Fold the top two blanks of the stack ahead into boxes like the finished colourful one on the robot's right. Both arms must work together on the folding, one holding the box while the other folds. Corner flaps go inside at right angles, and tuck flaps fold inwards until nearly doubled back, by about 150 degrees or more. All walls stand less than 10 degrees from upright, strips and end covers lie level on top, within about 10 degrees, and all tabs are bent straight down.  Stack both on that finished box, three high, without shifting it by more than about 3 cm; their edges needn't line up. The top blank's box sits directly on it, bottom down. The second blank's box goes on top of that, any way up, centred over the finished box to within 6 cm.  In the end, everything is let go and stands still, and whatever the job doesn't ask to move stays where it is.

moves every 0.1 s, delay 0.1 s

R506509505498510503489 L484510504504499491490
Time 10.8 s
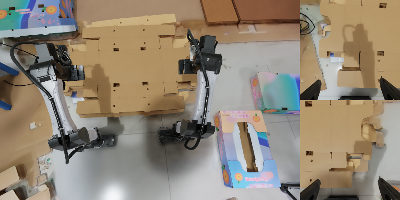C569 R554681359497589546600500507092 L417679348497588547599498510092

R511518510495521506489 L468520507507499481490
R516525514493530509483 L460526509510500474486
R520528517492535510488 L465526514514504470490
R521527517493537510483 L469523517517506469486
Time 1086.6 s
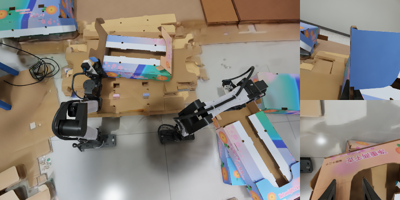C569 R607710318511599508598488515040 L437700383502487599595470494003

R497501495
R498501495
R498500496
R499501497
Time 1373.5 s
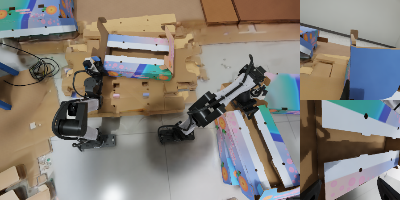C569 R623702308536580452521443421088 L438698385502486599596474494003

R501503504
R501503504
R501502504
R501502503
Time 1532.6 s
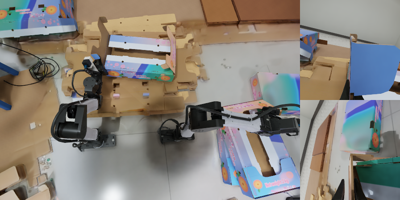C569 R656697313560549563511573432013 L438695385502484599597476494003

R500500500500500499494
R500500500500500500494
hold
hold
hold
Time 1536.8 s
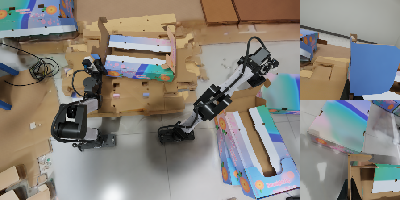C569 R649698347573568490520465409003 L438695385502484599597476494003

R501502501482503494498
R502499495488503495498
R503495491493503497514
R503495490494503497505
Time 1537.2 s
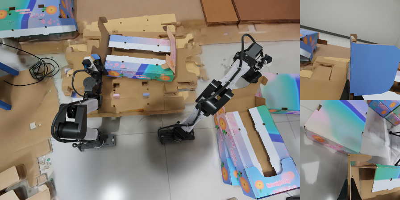C569 R649700351575563481519452414004 L438695385502484599597476494003

R503495490495503497500
R503496492495503498500
R502498493496502498500
R502498495497502499500
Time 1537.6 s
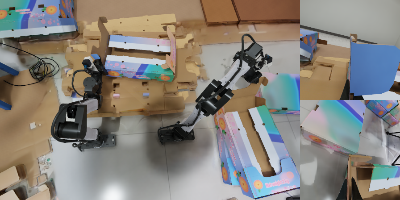C569 R649699350576562479518450415005 L438695385502484599597476494003

R501499496
R501500497498501499509
R500500498499500500509
R500502500500500501505
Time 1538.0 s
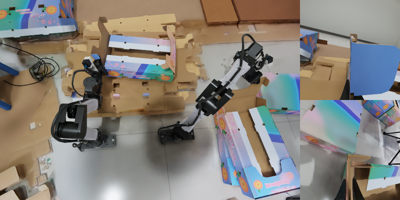C569 R650698349577560476515447417010 L438695385502484599597476494003

R499503502
R499503502
R500502503
R500502502501499501520
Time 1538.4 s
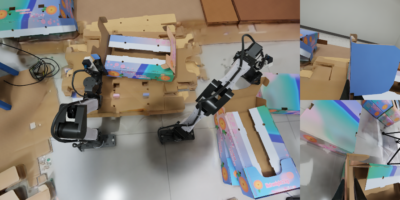C569 R649698348576560475515446417013 L438695385502484599597476494003

R500502502502499500520
R499501502501499500510
R499501502
hold
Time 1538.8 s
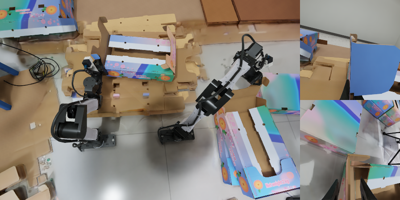C569 R650699349576560476516447417033 L438695385502484599597476494003

hold
R491495502
R483489504
R476482506
R475472509503501497500
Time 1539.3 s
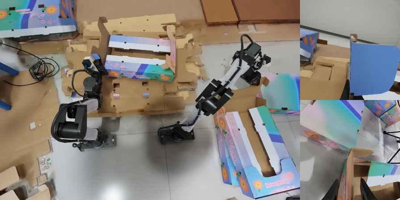C569 R646700349574562475519445419033 L438695385502484599597476494003

R477463509505502495500
R478461507506503494500
R486468504506503493500
R494476502506503493500
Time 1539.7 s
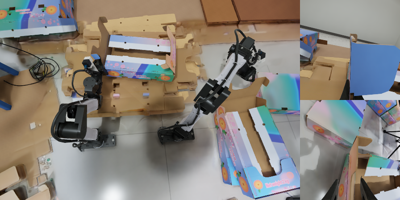C569 R638695352573563476521445420033 L438695385502484599597476494003

R498481497504503494500
R499481497503503495500
R498481497503502495500
R499482498503502495500
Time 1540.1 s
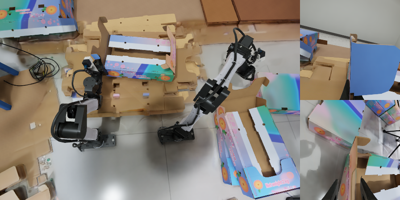C569 R638693353574563476519446418033 L438695385502484599597476494003

R498486498503501496500
R498487498502501497500
R499490498
R500495499
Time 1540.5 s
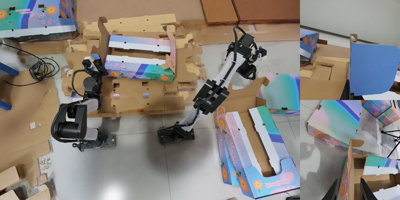C569 R637690353576560476516447417033 L438695385502484599597476494003

hold
hold
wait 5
R497490501500500502507
R495478501500500503507
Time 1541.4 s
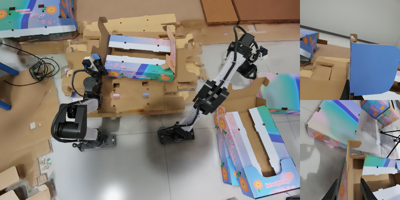C569 R637688352576560475516446417034 L438695385502484599597476494003

R497468494501502503515
R500472485499504505512
R507490476497505507510
R515502471498505506505
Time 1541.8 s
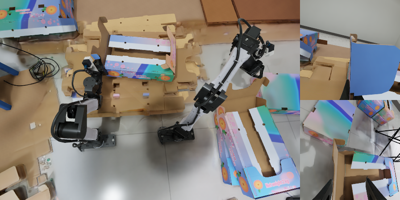C569 R633674346574562473516446418052 L438695385502484599597476494003

R518511465496504507500
R511511473496501507500
R507507471497500506500
R506504466497500506500
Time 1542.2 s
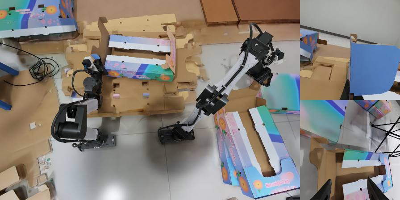C569 R638674336569564467513444418055 L438695385502484599597476494003

R507504458497501506500
R506505469497501505500
R505508470497500506508
R506511467496500507508
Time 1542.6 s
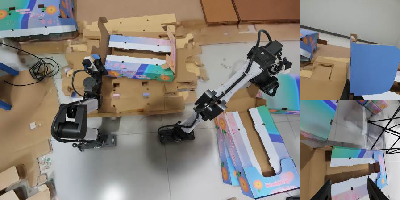C569 R640673323567565464511443418057 L438695385502484599597476494003

R507512460496501508500
R505510470497500507500
R505511471497499507505
R508514468497499507505
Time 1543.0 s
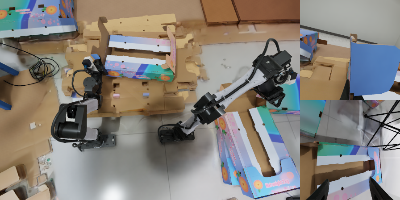C569 R641674312562567459511441420064 L438695385502484599597476494003

R510516460496501508500
R507514471497500508500
R507514472497499508506
R509516470497499508506
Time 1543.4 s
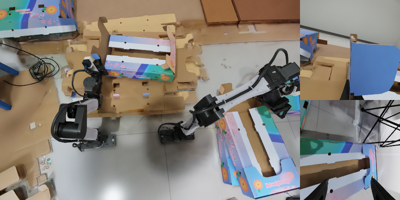C569 R644676300558568455510439421068 L438695385502484599597476494003

R511518462497500509500
R508515472497499508500
R507515472497499509505
R508518468498499509505
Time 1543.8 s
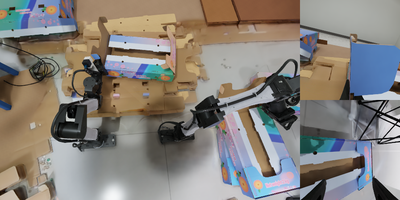C569 R646677288553569451511437423074 L438695385502484599597476494003

R510520460498501509500
R508520471498499509500
R507521472498498510506
R508523469498499510506
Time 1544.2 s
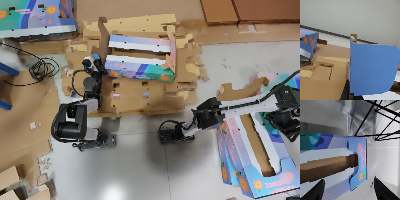C569 R647678277549570447510436424078 L438695385502484599597476494003

R507526460498500511500
R507526471499499510500
R507528471499499511505
R508528468500499511505
